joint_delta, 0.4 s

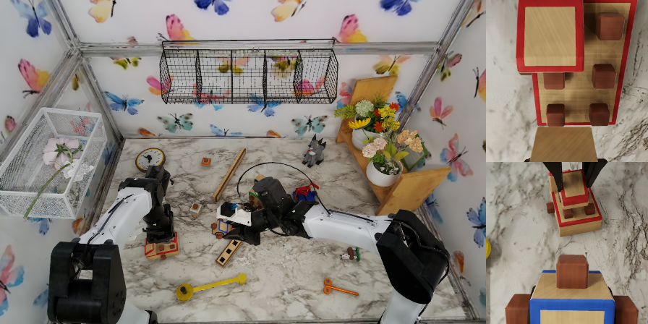R joints 44 104 67 -5 -34 -27, 255 104 128, 1 83 -56, 100 -1 0, 31. L joints -4 88 63 -63 4 -106, 260 280 92, 3 -5 -100, 98 21 2, 30. Camera -120 62 867, 65 0 -76, -1 -100 0

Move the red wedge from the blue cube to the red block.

R500500500500500500484 L493501475517491493485
